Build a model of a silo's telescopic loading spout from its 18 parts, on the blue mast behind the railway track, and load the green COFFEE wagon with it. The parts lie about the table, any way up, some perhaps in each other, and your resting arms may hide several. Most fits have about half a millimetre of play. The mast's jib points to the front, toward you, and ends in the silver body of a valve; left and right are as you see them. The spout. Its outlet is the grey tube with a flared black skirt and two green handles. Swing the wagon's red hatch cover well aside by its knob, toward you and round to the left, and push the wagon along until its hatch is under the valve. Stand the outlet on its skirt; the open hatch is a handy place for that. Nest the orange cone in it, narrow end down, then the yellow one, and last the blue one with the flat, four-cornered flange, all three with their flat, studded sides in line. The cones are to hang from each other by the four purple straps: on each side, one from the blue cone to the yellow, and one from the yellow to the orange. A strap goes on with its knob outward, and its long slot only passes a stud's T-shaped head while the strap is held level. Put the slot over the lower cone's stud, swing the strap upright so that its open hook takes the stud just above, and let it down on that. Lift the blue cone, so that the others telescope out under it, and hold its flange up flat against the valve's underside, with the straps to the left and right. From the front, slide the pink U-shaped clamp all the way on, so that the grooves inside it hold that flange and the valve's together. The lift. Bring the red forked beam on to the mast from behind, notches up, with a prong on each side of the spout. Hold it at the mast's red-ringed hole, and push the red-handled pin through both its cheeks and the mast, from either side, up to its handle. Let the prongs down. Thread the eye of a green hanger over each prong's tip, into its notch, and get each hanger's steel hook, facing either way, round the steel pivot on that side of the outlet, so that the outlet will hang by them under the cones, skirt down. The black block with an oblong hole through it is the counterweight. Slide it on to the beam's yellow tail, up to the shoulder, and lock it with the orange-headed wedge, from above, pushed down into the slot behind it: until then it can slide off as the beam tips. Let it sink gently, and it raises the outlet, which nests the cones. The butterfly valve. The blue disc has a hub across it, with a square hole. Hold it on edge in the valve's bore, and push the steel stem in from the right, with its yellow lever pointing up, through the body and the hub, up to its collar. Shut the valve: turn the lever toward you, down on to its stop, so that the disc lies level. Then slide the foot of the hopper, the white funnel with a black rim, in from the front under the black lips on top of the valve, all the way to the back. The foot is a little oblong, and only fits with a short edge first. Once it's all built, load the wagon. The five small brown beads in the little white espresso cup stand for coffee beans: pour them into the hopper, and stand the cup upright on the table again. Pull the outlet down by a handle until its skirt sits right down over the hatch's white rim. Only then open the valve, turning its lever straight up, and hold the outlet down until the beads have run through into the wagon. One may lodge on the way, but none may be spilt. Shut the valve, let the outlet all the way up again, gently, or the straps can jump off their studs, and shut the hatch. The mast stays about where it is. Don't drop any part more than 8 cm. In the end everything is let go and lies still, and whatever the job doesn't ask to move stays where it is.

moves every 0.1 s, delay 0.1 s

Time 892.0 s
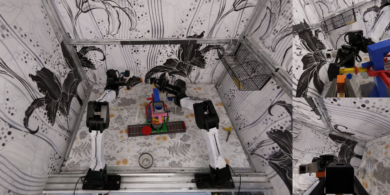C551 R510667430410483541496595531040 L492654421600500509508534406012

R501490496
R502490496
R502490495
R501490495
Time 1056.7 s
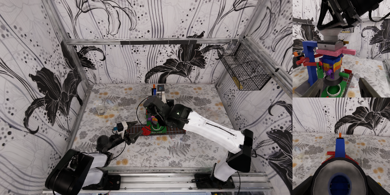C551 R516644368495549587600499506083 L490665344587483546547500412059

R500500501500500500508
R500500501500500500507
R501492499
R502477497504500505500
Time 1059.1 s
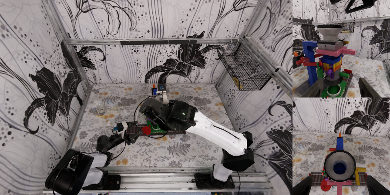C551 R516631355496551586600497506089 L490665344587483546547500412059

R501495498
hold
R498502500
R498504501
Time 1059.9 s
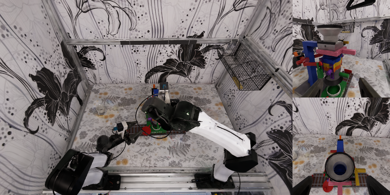C551 R517628355494549587600500506089 L490665344587483546547500412059

R499504500
R499503500
R499503500
R500503500
R505503508496495498494 L494506513498495501500
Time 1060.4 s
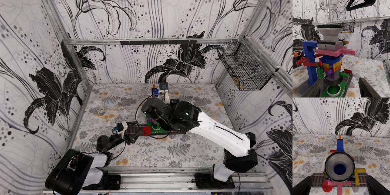C551 R517628355495549587600500506089 L490665344587483546547500412059

R511502516492490497494 L487512525495490502500
R515499520491488497500 L484516532494488502500
R517494521492485498494 L479516538494485502505
R513494518494480497494 L477516539494484503505
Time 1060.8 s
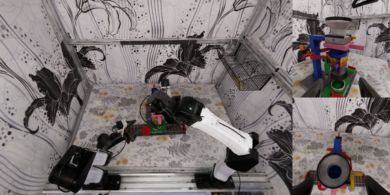C551 R521630360493556583599496512083 L487669349584488553553495415060

R510497516494479497500 L476512537496484503500
R508498516496478497493 L474514537496483503500
R506498516498476497494 L472519537494482504500
R506498515500476497500 L471521536494483504500
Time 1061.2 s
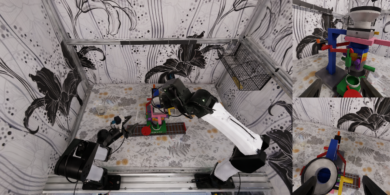C551 R528631367483562577596493527075 L480674359575493566565492425063

R506496515502476498494 L468519534495482504505
R505495515504476499494 L466520534495482504505
R504494514506476499500 L467520531495483503500
R504495514508476499494 L465519530495482503500
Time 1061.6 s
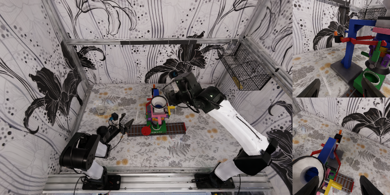C551 R533633372473565571589490544068 L471680369563500578577490438068

R504495514509476499495 L463520528495482504500
R504494514510477499500 L462517526496483504500
R504493514512477500495 L460519525495482504505
R503494512513477500495 L459521523495482504505
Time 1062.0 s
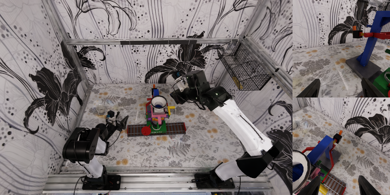C551 R539636378463564568580484558063 L461686377549506587587489452069

R503494511513477500500 L460521521495483504500
R502492510515478501495 L458522520495483504500
R501492510517478501495 L457521518496482505500
R501493508517479501500 L458520517496483505500
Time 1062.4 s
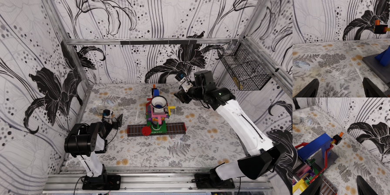C551 R543640382454560565569478569056 L449692382533512594594489468072

R501491508518479501500 L457520515496483505505
R501490508519480501500 L455519515496482504505
R501490506519481501500 L455519514496482504500
R500490504519481501492 L455521514495483504500
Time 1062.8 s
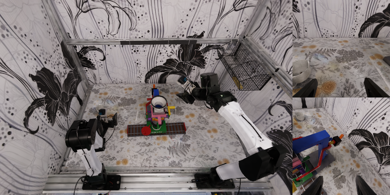C551 R547643385445554564557469576055 L436698387516517597598492485077

R500490503520481501492 L454522513495483505500
R500490502520482501500 L454523513495483505500
R500490501521482501500 L457525516495484504500
R499489499521483501500 L460526521495486504500
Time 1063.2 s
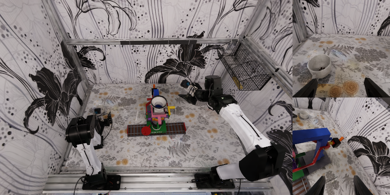C551 R549646387437547562545458578048 L424703391500521598600495501077

R499489498521483501500 L462525523495487503500
R500491496523482501493 L472519514496491503500
R500492495526481501493 L483513505496494502500
R500494492528480500493 L491510499497497501500
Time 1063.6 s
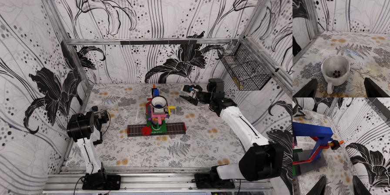C551 R550649388429538559535446576043 L414708397489524597599497512077

R498492490529479500500 L494508499497498501500
R497490487531479499495 L495506499
R496490484531479499500 L495506499
R495493482531480499500 L495505500
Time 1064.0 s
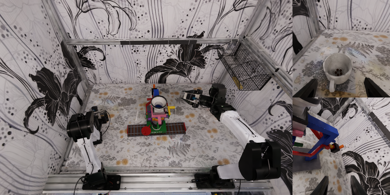C551 R551652387420526554523429567037 L414709397488525596599498513077

R495493480531480499500 L496504500
R494494478531480498500 L498503500
R494495476531481498500
R493497475530481498500
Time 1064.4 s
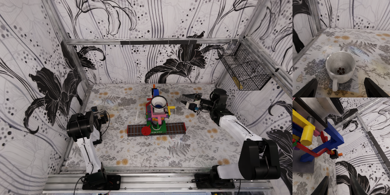C551 R550654382412515546511414550036 L412711397486526595599499514077

R493501473529482498500
R493500474528483498500
R494502477525485498500
R495502480521487498500
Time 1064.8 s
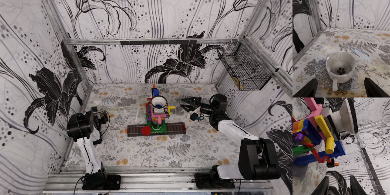C551 R548655375407507535503404527036 L412711397486526595599499514077

R497501487514490499500
R497502489511492499500
R497503490509493499500
R496506490508493499500
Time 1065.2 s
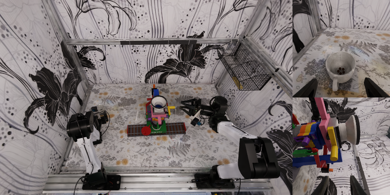C551 R546654371404503528501401512036 L412711397486526595599499514077

R496506490508493499500
R495506490508493499500
R495506489507493499500
R496506492505494499500
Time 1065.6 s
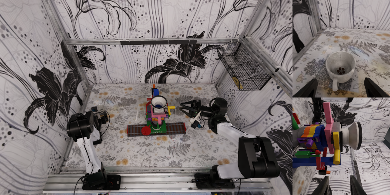C551 R546655368403501525499400503036 L412711397486527595599499514077

R497505495502496499500
R497505497500497500500
R498505497499497500500
R498505497498497500500
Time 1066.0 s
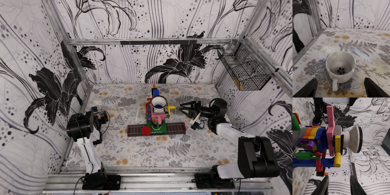C551 R545655367403501523499400498036 L412711397486527595599499514077

R498505498498497500500
R499504498498498500500
R499503499
hold
